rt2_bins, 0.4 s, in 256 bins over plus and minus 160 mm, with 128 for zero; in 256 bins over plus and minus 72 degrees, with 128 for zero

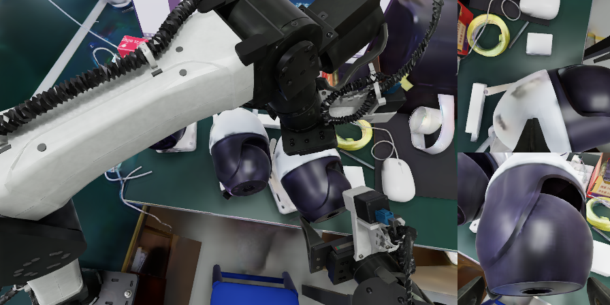R 159 -143 132, 79 32 -52, 37 -93 -1, 94. L 269 -105 202, 8 -45 -89, -99 -11 -3, 0. Camera 67 3 554, 43 8 -90, 9 -99 -5

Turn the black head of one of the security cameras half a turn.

0 128 127 127 127 128 127 2 128 129 126 127 128 128 255
